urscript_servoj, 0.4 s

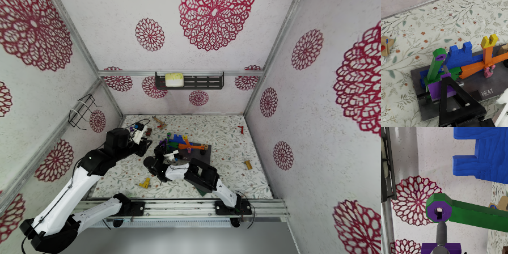R joints 69 128 81 38 79 100, 332 100 180, 98 -17 -1, -1 1 -100, 26. L joints -30 56 72 -50 -1 -2, 253 155 326, 71 -41 -58, -49 -87 1, 27. Camera -118 -61 887, 64 -1 -77, -1 -100 0
servoj([1.2018, 2.2286, 1.4077, 0.6549, 1.3842, 1.7449]) # right
rq_move(177) # right
servoj([-0.5269, 0.9769, 1.2645, -0.8734, -0.0129, -0.0301]) # left
rq_move(174) # left

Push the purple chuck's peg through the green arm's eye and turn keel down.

servoj([1.1890, 2.2476, 1.4055, 0.7646, 1.3725, 1.6503]) # right
rq_move(255) # right
servoj([-0.5301, 0.9761, 1.2728, -0.8725, -0.0256, -0.0309]) # left
rq_move(175) # left
